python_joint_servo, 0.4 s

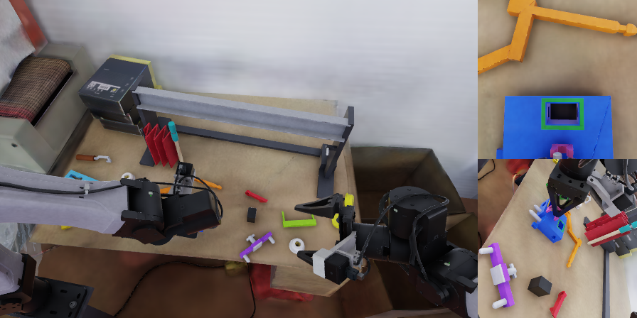R joints 36 65 25 11 -42 -74, 178 -122 145, 12 93 -35, 63 20 75, 92. L joints -66 99 60 -40 -30 -62, 218 135 50, 53 6 -84, 1 -100 -6, 13. Camera -49 -39 673, 57 10 -81, 17 -99 0
right.servo_j([0.629, 1.126, 0.433, 0.192, -0.732, -1.298])
right.gripper.move(0.092)
left.servo_j([-1.145, 1.720, 1.047, -0.695, -0.524, -1.090])
left.gripper.move(0.013)

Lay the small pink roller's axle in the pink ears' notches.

left.servo_j([-1.147, 1.703, 1.073, -0.726, -0.506, -1.084])
left.gripper.move(0.000)
